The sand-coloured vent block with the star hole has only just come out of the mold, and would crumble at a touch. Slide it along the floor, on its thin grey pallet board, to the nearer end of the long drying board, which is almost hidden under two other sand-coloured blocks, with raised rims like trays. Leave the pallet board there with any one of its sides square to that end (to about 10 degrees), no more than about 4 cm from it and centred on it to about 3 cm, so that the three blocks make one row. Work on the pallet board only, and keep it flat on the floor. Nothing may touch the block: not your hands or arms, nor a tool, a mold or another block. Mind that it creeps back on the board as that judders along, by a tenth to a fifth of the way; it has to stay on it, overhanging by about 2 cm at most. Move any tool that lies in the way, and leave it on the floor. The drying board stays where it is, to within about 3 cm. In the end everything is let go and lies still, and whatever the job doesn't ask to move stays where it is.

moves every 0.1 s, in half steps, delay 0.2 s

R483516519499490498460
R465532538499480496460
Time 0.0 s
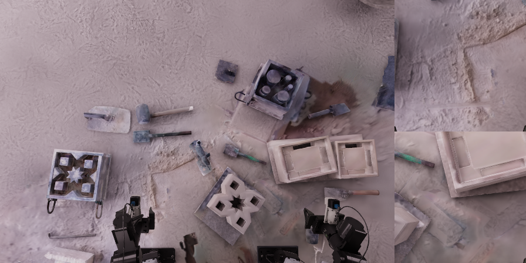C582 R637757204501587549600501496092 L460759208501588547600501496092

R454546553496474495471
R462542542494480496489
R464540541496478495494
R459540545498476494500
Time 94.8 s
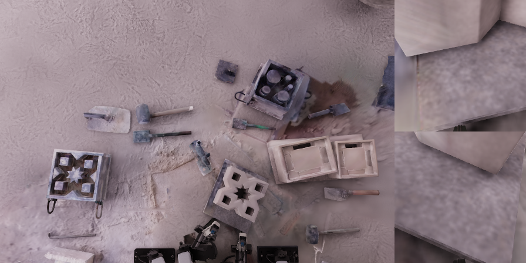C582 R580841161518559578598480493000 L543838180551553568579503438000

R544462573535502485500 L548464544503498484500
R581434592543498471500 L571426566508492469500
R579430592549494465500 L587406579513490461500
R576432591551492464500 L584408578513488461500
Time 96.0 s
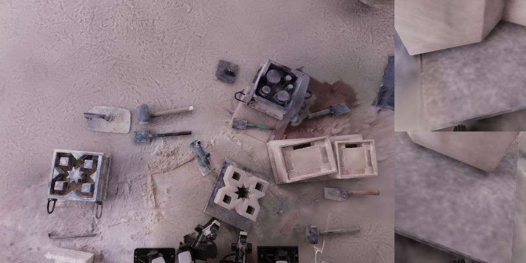C582 R582842163522559577597478489000 L543838180551552568579502439000

R486484509510490511500 L519496489496512501500
R499486532520494508500 L527496505498506501500
R510486556527500505500 L534494524499500496500
R546456573534498489500 L557456545505496483500
R579428592545494477500 L580418567512490468500
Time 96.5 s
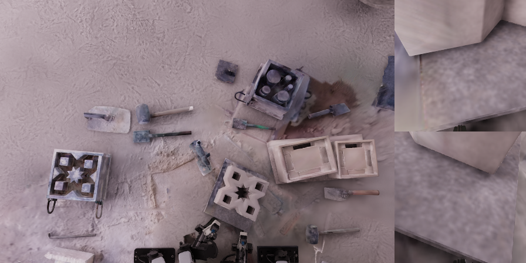C582 R582842163521558579597478491000 L543838180551553568579502439000

R579426594552492468500 L595396580517488460500
R500500500500500500500 L500500500500500500500
R500500500500500500500 L500500500500500500500
R510498522504506500500 L507496508502498493500
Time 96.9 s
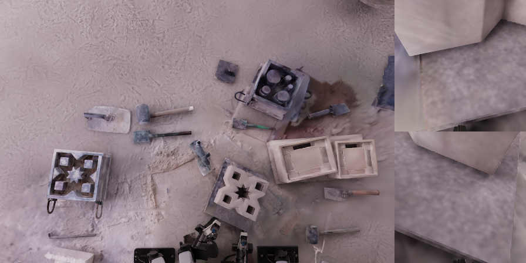C582 R582841162519557580597478492000 L543838181550553569580503440000

R508502516502506499500 L503504503
R498502505 L501504502
R497502503
R497500503
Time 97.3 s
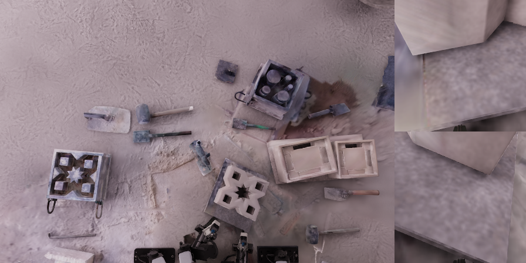C582 R583842163521556580597477491000 L543838181550552570580503441000

R497500503
R488496502497502510500 L520502484496510501500
R478492499498500518500 L540500468492518503500
R481494501497500516500 L539498473494518500500
R486494503499500515500 L534498481493516498500
R491494505498500511500 L535498485492516496500
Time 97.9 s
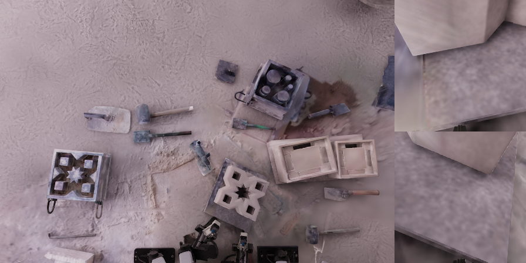C582 R582842163521556580597478491000 L543838181549552570581504441000

R495494510499500509500 L534500489492516496500
R517482528508500499500 L553478504498512488500
R536470546520500491500 L565460521501508480500
R543464552527500486500 L572450527502506476500
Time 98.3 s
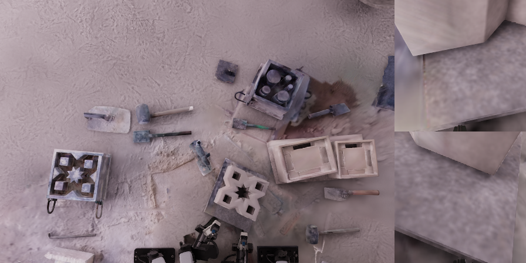C582 R582842163519557580598480491000 L543838181548552570581505441000

R555452567535498481500 L584428542505502468500
R571438583543496473500 L595406557511496460500
R570438581543494473500 L595406555511496460500
R500500500500500500500 L500500500500500500500
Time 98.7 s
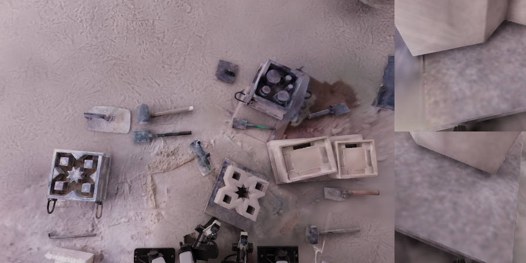C582 R582842163519559579598481491000 L543838181549552570580505441000

R500500500500500500500 L500500500500500500500
R505500507 L497504499
R503502503 L499504496
L497504497
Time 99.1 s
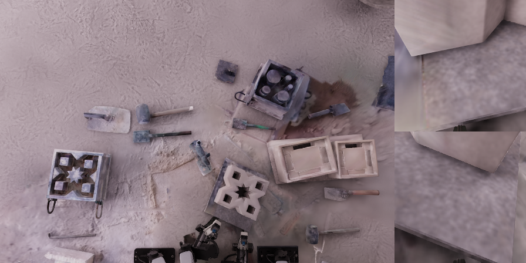C582 R583842163520557580597479491000 L544838181549552570580504441000

L497504499
R499500503501500508500 L517502481496508501500
R497496503503500514500 L534500466494518500500
R500496504502502512500 L533498475494516500500
R500496504502502510500 L529500481493516498500
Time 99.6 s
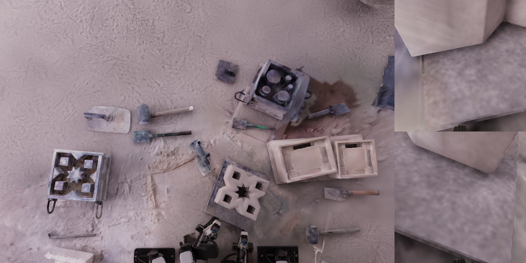C582 R583842163520557580597479490000 L544838181549551570581504441000

R500496504503502508500 L531498485492516496500
R500496506503502508500 L530500489492516496500
R522484524513500500500 L546480502496512489500
R541470542524500491500 L560460518501506480500
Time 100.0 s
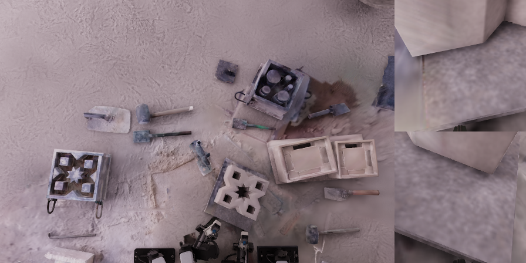C582 R583842163519557580598481491000 L544838181548552571581505441000

R546464549527500488500 L567452526502504478500
R560452563535498481500 L578428539506500470500
R576438579543496473500 L591404556511496460500
R590426593551494466500 L602382569514492452500
R500500500500500500500 L500500500500500500500
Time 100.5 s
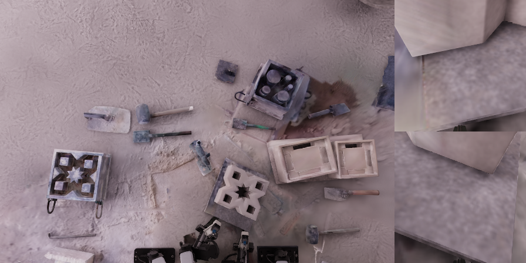C582 R583842164518558580598482490000 L544838181548552571581505441000

R500500500500500500500 L500500500500500500500
R508500516504504500500 L507496506
R509500514
hold
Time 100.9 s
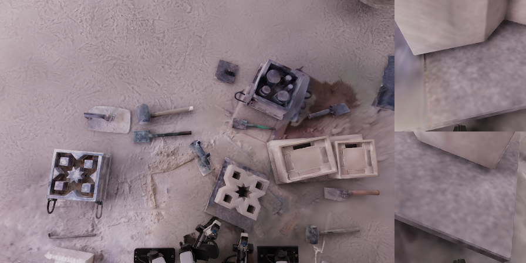C582 R583842163519556580598480491000 L543838181548551571581505441000

L499504498
L499504498
R499498503500498506500 L521502482494510500500
R495496504500498511500 L543500465490518502500
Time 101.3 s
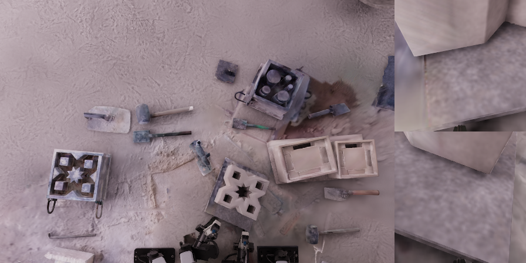C582 R583842164520556580598480490000 L544838181549550571581504442000

R499496503499498509500 L540498470491516499500
R500494504498498507500 L537498478492516496500
R500494504 L536498482492518495500
R500494504 L536500487490518495500
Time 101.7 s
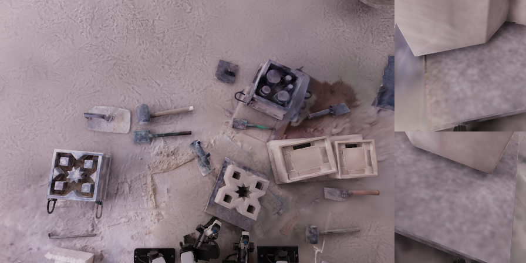C582 R583842164518557580598482491000 L544838181547551572582506443000

R519482523511500496500 L550480503495514487500
R539468541523498487500 L566460518499508479500
R541464547527498486500 L571452525499506475500
R556450560535496481500 L583428540505502466500
R571436576543494473500 L595404555508498459500
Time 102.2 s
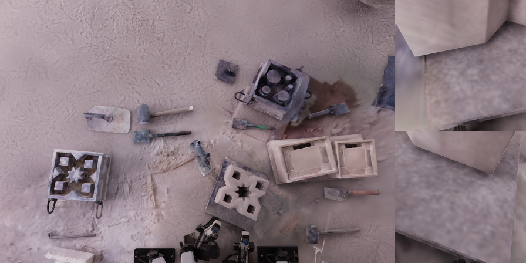C582 R583842164517557580598482492000 L544838181547551572582506443000

R570436574543494473500 L595406555508498459500
R580424585551492466500 L603384566514494450500
R568422575550488467500 L590386560515492454500
R543418565554480467500 L573394565517486460500
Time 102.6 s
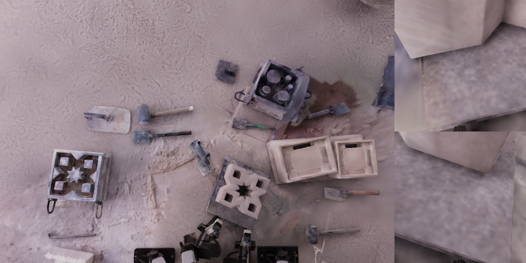C582 R587842166521557580597481488000 L547837183550551570581502441000

R500500500500500500500 L500500500500500500500
L500500500500500500500
R497500497 L501496504
L503496503
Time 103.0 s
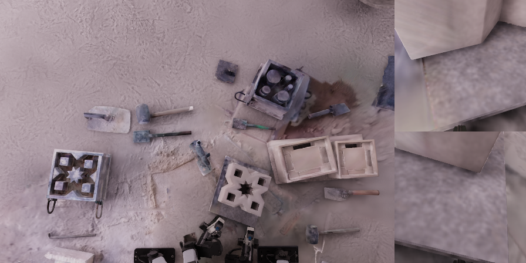C582 R591842168525557579597478485000 L549838183551552568580500440000

L503494503
L503494503
L503494503
R494490496501492504500 L517488487500498500500
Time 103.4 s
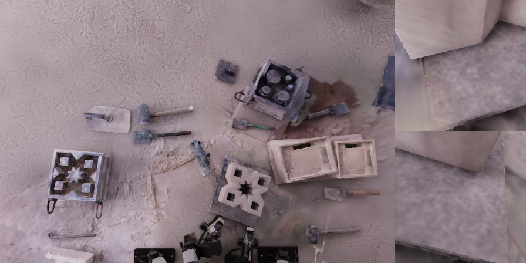C582 R591842168525556579596477485000 L549838183551552568580500440000

R486480497503486509500 L531482474
R477482500505480513500 L555484469502494499500
R463486505506476517500 L576488463499498496500
R477492506506476511500 L568494475497502492500
R487494505507478508500 L540500494497502492500
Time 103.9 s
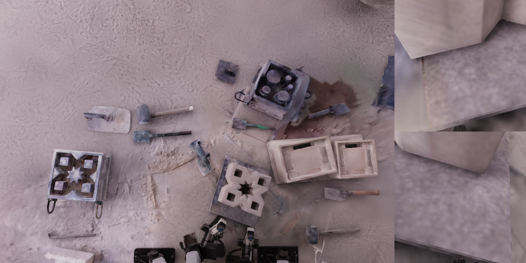C582 R590842168520557580598482489000 L551838182545553572583506444000

R494494502504486505500 L519500499496502495500
R498492501503490501500 L518500496497504497500
R497492499502492499500 L519500493497506497500
R495492498502492499500 L519500493495506498500
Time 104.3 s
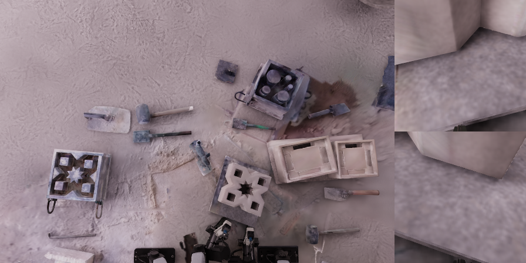C582 R588842169511556582599488496000 L556838181545552572583505445000

R495494498502494499500 L519500493495504498500
R497494499502494499500 L521500492497504497500
R497494499 L521500492496506495500
R497494499 L519500493497506497500
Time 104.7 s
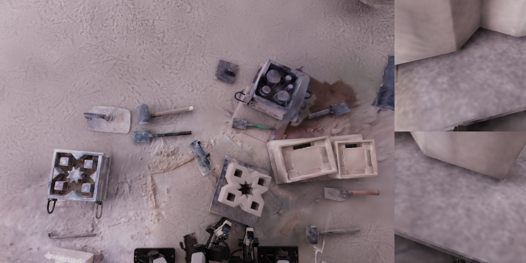C582 R587842169510555583599487497000 L556838181545552572583505445000

R497494499 L519500493495506498500
R500496500 L519502493495506498500
L521500492497506497500
L519500493497506497500
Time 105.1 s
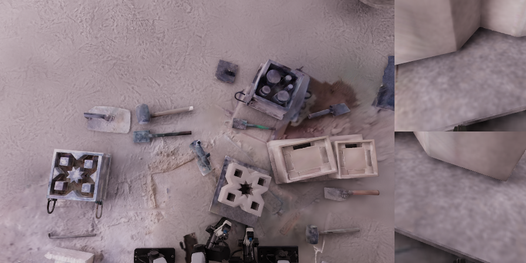C582 R587842169508555583599488498000 L556838181545552572583505445000

L519500493495506498500
R498498501505512509500 L511502490497506497500
R497498499510524516500 L504502488496508495500
R499498503510524516500 L505502492497508497500
R496502506508518516500 L507500495495508498500
R517488524519512506500 L492500518501496502500
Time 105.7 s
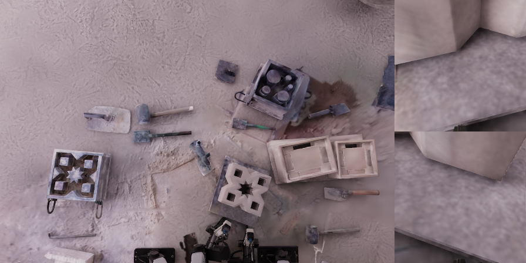C582 R587841168511554583599488494000 L556838181546552572583504445000

R538474539531510491500 L477498541506486504500
R539472541530508489500 L475496541506484504500
R546452556542504482500 L467476567515472499500
R557430568557502475500 L459456592522458496500
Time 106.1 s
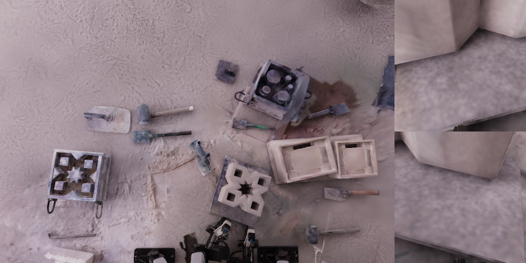C582 R587841168513553584599492490000 L556838181546552572583503444000

R571414578569500466500 L457462591521460499500
R585396586580498458500 L454466589521460499500
R500500500500500500500 L500500500500500500500
R500500500500500500500 L500500500
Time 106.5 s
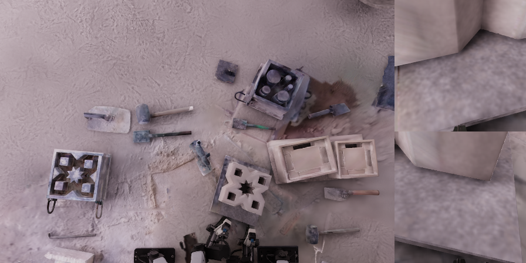C582 R589839170517547587599489487000 L556837182547552572583502445000

R511502517506506500500 L498498505
R511504517506508500500 L498498505
R501510504499506503500 L498498505
R503514501496508501500 L498498505
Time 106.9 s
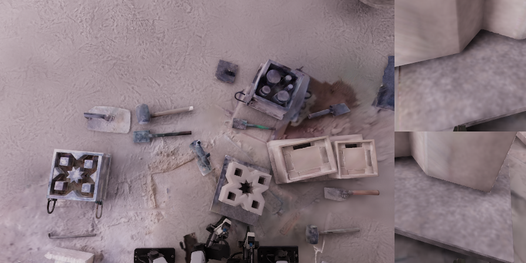C582 R588837169514542589599485492000 L556837182546552572583501445000

R504516500494508502500 L498498505
R504516500494508502500 L498500505
R508530505489512504500 L497504499501502502500
R512542509482516504500 L497508491499506503500
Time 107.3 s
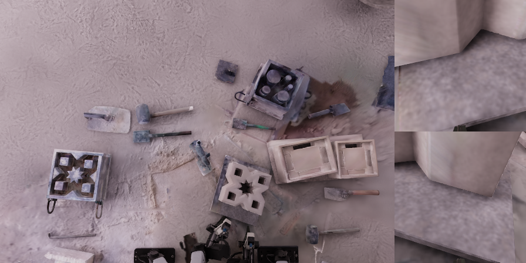C582 R588836169513541590599485492000 L556837182546552572583502445000

R520536503477516500500 L497508492499510503500
R522530496473514497500 L498508494500514504500
R520528497472516500500 L499504496500514506500
R519532499473518501500 L499504496498514507500
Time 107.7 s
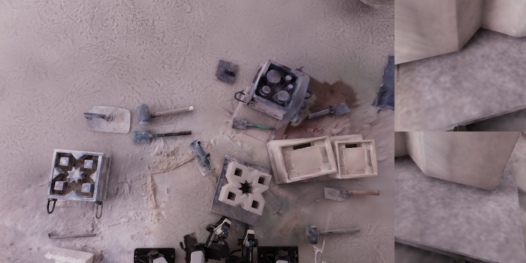C582 R588839171515545588599489489000 L556838182548552571583501444000

R520532501477516500500 L500504500498510507500
R519530506481516501500 L501502504498510505500
R542512521497516491500 L493506509498504505500
R565492538514516480500 L483510517498500507500
